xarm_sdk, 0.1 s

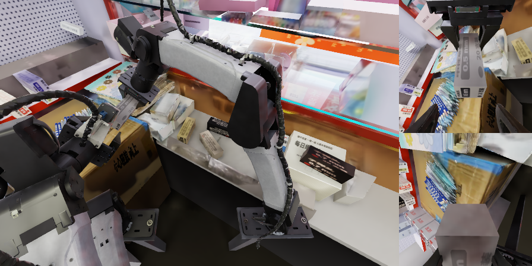R 304 210 300, 14 58 -81, -23 -77 -59, 41. L 178 243 314, 94 -1 -34, -23 -77 -60, 68. Camera -104 5 624, 65 -2 -76, -2 -100 1
right.set_servo_cartesian([303.7, 210.3, 299.7, -143.7, 1.5, -15.7])
right.set_gripper_position(373)
left.set_servo_cartesian([178.2, 243.0, 313.5, -119.6, -46.2, -68.3])
left.set_gripper_position(625)

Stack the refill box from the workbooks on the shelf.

right.set_servo_cartesian([302.7, 208.3, 299.6, -143.8, 1.6, -15.6])
right.set_gripper_position(229)
left.set_servo_cartesian([177.6, 243.9, 311.6, -120.3, -46.3, -67.6])
left.set_gripper_position(633)
